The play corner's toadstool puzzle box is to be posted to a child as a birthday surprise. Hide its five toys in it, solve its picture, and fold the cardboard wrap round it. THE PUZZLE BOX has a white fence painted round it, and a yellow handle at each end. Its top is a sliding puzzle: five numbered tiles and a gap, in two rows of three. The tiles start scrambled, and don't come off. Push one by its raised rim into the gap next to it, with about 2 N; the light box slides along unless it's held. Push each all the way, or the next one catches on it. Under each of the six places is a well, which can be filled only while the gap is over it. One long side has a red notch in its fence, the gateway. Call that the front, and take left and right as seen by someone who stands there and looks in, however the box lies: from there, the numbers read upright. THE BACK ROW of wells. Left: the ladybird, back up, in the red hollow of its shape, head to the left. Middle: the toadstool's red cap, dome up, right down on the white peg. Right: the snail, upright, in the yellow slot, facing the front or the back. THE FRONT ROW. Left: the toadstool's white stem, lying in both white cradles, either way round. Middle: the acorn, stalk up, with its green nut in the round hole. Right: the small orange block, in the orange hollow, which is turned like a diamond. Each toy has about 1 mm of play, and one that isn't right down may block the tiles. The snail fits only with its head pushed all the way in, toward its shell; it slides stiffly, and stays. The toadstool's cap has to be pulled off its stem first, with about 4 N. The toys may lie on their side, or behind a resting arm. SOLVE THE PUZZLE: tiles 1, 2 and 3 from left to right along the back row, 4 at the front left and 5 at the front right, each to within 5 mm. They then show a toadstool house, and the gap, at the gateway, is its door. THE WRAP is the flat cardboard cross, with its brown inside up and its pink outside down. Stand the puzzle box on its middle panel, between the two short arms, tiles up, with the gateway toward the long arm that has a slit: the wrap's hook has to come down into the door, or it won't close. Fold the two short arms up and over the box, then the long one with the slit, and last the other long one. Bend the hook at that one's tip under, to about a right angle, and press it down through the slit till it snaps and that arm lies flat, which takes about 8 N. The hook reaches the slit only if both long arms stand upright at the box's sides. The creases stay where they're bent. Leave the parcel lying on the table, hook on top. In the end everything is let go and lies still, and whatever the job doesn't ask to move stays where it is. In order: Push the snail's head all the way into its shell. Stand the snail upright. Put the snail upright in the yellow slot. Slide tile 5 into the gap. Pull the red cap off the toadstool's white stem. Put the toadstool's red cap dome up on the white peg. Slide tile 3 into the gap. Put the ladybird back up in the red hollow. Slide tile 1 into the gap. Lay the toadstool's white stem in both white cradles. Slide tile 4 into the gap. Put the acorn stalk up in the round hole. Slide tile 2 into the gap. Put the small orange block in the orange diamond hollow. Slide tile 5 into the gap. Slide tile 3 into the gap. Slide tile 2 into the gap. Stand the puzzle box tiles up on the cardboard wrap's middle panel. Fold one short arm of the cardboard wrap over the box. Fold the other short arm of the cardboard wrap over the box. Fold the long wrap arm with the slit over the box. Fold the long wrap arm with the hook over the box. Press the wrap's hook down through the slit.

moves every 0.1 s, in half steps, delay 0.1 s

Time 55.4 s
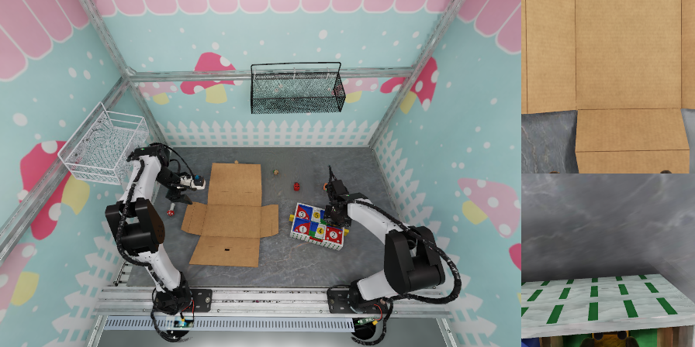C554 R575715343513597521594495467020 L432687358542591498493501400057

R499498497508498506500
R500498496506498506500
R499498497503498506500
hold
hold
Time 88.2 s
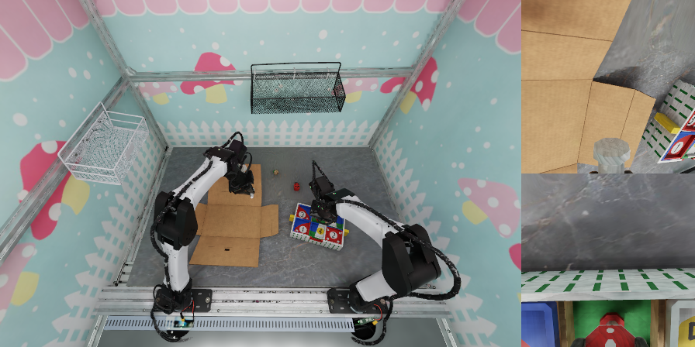C554 R560710347509596527595500468029 L489692364543590498590458514013

R501528498
R499524497
R499524497
R500526496494498499500
R500530496494498499500
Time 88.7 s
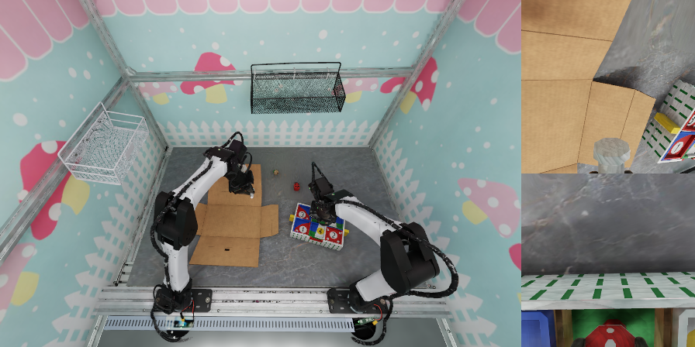C554 R560711348508596528595501468029 L489692364543590498590458514013

R500532496494498499500
R500532496494498499500
R501532494494498499500
R501526494494498499500
R500522496494498499500
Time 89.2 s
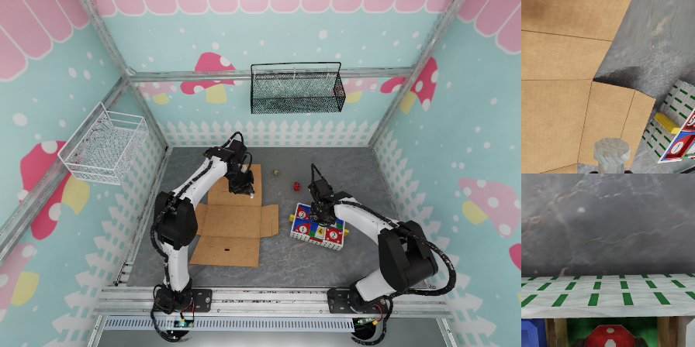C554 R560714347509596527595500468029 L489692364543590498590458514013

R499518497494498499500
R499518497494498499500
R499518497494498499500
R501516498
R499516497
R499512497
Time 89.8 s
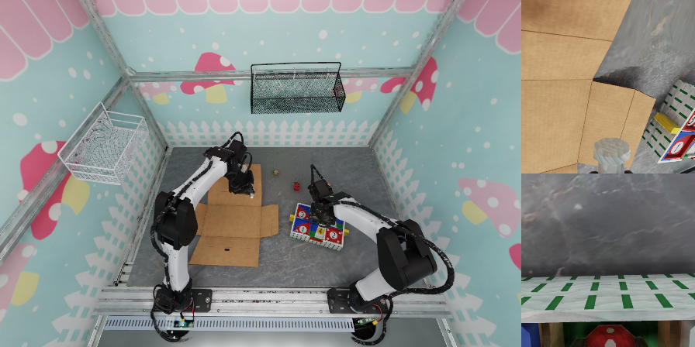C554 R560715347509596526595500468029 L489692364543590498590458514013

R501510498
R499510497
R499510497
R501510498
R501510498
R499510497
R499510497
R501510498
R499510497
R499510497
R501510498
R501510498
R499510497
R499510497
R499510497
R501510498
R501510498
R500502496
R502494492494498499500
R501488494
R501482494
R498478499497498501500
R499478502
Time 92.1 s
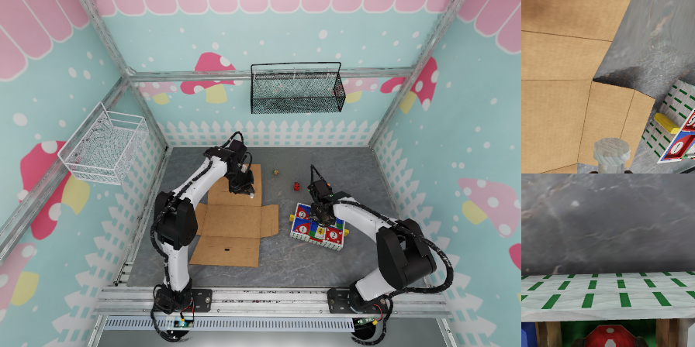C554 R560714347510596525595499468029 L489691364543590498590458514013

R499482502
R499482502
R499484502
R499484502
R499484502
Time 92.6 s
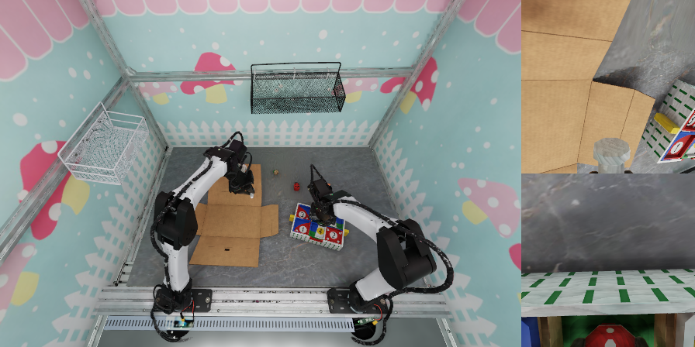C554 R560714346510597524595499468029 L489691364543590498590458514013

R499484502
R499484502
R499484502
R499486502
R501488503
R501492503
R499496502
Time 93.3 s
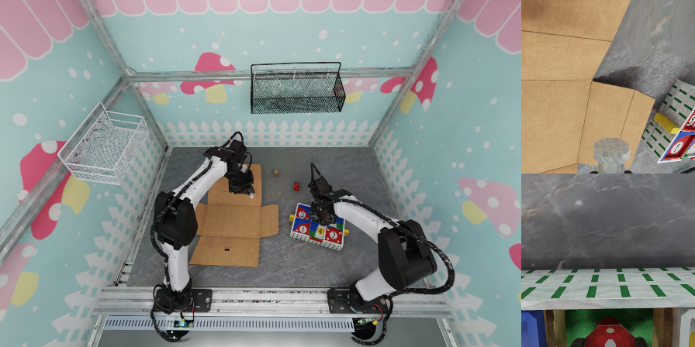C554 R560712347509597524595499469029 L489691364543590498590458514013

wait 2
R498502504
R498506504504500502500
R496506503
R496508503
R499512502
R497516501
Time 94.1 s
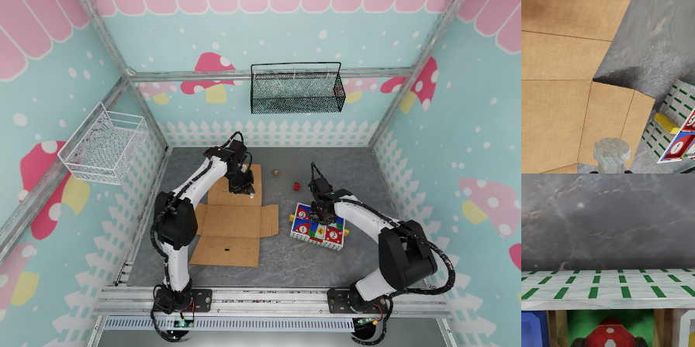C554 R560712347508597525595500469030 L489691364543590498590458514013

R498520499
R499524497
R501528494
R502532492
R502528492
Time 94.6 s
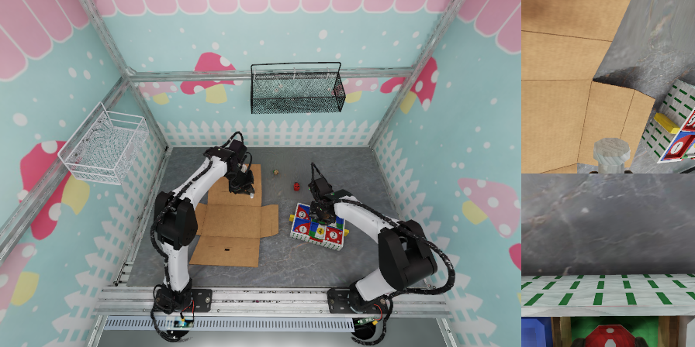C554 R560713348508596526595501469030 L489691364543590498590458514013

R502524492
R500520496
R501520494
R501520494
R501520494
R500520496
R500520496
R500516496
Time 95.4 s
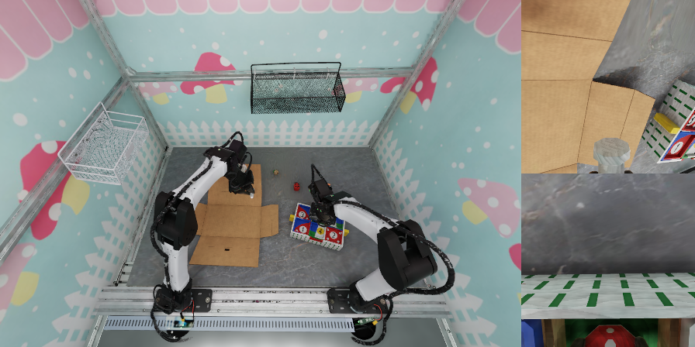C554 R560714347508596526595500469030 L489691364543590498590458514013

R499514497
R500514496
R500514496
R500514496
R500514496
R500514496
R500514496
R500514496
R500512496
R501510498
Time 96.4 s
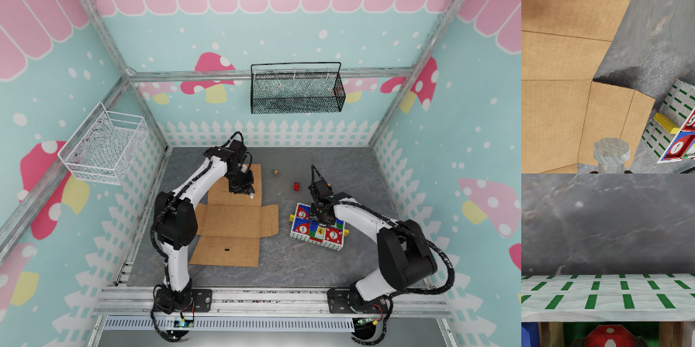C554 R560715347508596526595501469030 L489691364543590498590458514013

R501508498
R501508498
R501508498
R501508498
R501508498
R501508498
R501508498496500498514
R499508497496500498505
R499506497
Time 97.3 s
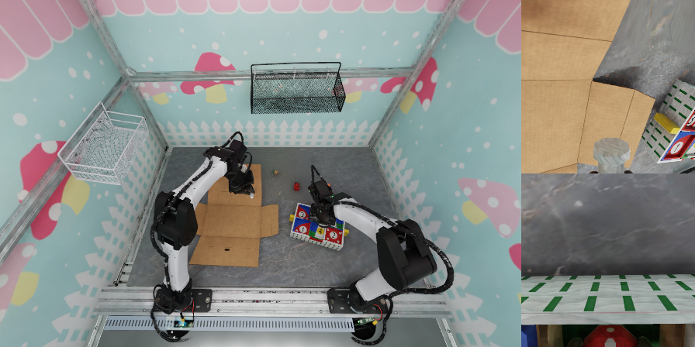C554 R560716347508596525595500469038 L489691364543590498590458514013

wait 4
R503500495
R505500491495500497500
R506482485492500498500
R510464478490500497500
R508438472488500496500
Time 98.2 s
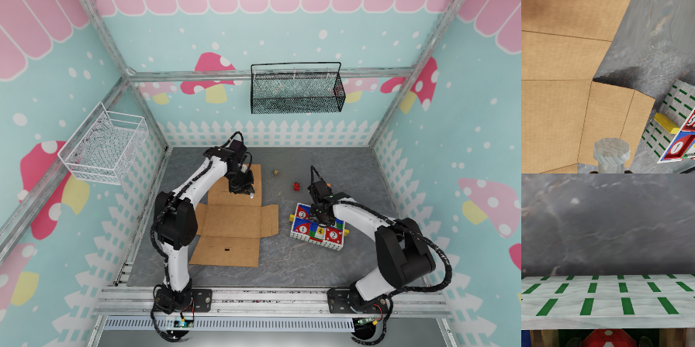C554 R560716345509597523595498469034 L489691364543590498590458514013

R504412475492500498500
R497390485502500501500
R491378491509500505500
R490408493507500504500
R496442491
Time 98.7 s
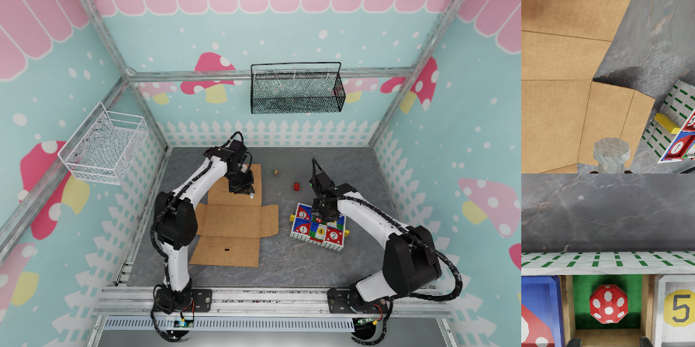C554 R559701345508597523595499470034 L489691364543590498590458514013

R502472488
R502480488
R500478496
R499478497
R498478499505502503500
